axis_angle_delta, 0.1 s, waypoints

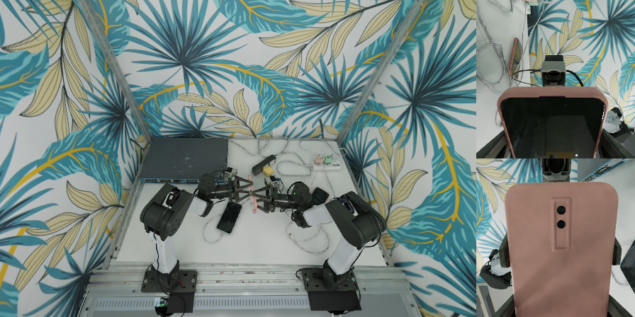R 273 -20 160, 12 99 -1, -3 -1 -100, 74. L 318 -2 160, 12 -99 -2, 3 -1 100, 78. Camera -106 59 897, 62 -2 -78, -1 -100 1

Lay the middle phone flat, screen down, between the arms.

right position: 0.1 -0.1 0.2; rotation: 0.08 -0.88 -0.47 0.6; gripper: 6.0
left position: 0.0 0.0 0.1; rotation: -0.60 -0.70 -0.37 0.4; gripper: 9.3
